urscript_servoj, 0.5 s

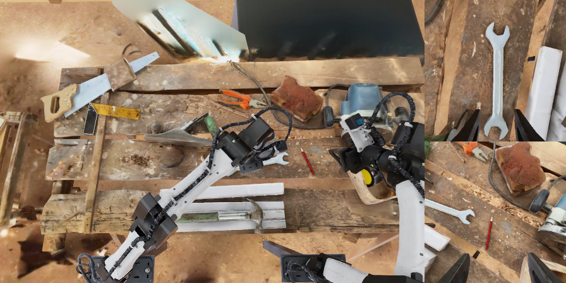R joints -21 88 77 -56 -26 -45, 353 -362 202, 48 29 -83, 50 -87 -1, 64. L joints -48 139 131 -62 12 29, 342 -122 105, 6 -38 -92, -98 -18 1, 40. Camera 161 16 924, 28 0 -96, -1 -100 0
servoj([-0.3587, 1.5290, 1.3397, -0.9784, -0.4539, -0.7828]) # right
rq_move(81) # right
servoj([-0.8406, 2.4248, 2.2830, -1.0902, 0.2123, 0.5119]) # left
rq_move(148) # left

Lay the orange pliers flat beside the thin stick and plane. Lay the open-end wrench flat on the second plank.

servoj([-0.8421, 2.3974, 2.2877, -1.0943, 0.2269, 0.5142]) # left
rq_move(147) # left
